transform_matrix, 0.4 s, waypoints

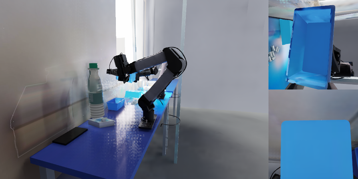R 231 -6 237, 75 65 -6, 5 -14 -99, 77. L 206 108 251, 22 -96 -16, -7 -18 98, 41. Camera -152 1117 350, 27 -94 -19, -96 -28 0
right matrix: 0.656 0.045 0.754 0.231 -0.743 -0.141 0.655 -0.006 0.136 -0.989 -0.059 0.237; gripper: 0.077
left matrix: 0.972 -0.074 0.221 0.206 0.205 -0.177 -0.963 0.108 0.111 0.981 -0.157 0.251; gripper: 0.041

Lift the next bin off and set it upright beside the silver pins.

right matrix: 0.654 0.049 0.755 0.231 -0.744 -0.136 0.654 -0.005 0.134 -0.990 -0.053 0.238; gripper: 0.035
left matrix: 0.976 -0.072 0.205 0.198 0.208 0.024 -0.978 0.099 0.065 0.997 0.038 0.273; gripper: 0.042
